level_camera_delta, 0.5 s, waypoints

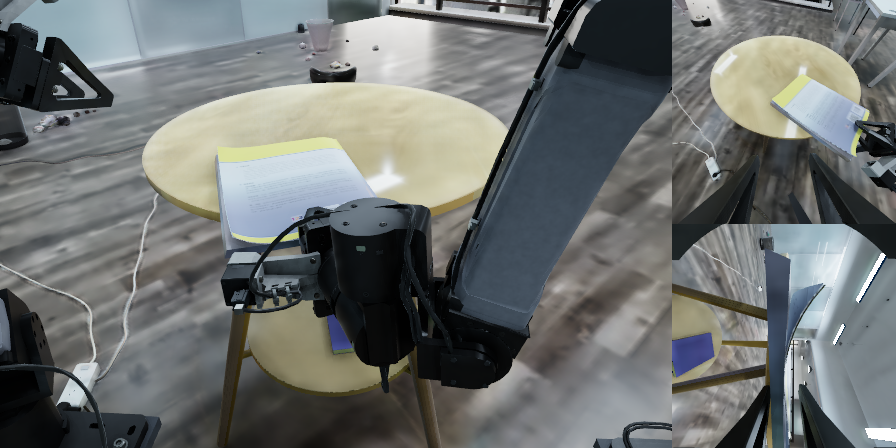R -29 281 448, -32 6 94, -4 -100 5, 32. L -269 137 498, 52 56 64, 81 -8 -59, 55. Camera 290, -2 52 85, 100 3 0

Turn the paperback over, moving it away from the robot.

R491502506500498501468 L500500500500500500501
